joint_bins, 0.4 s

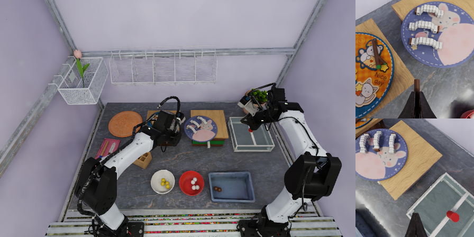R joints -6 98 93 -57 -29 -43, 418 -265 225, 45 44 -78, 70 -72 0, 0. L joints -31 95 74 -27 5 5, 381 55 171, 51 -42 -75, -62 -78 1, 7. Camera -113 52 887, 64 0 -77, -2 -100 -1

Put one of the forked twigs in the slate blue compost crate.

128 128 128 128 128 128 0 102 122 121 129 119 116 0
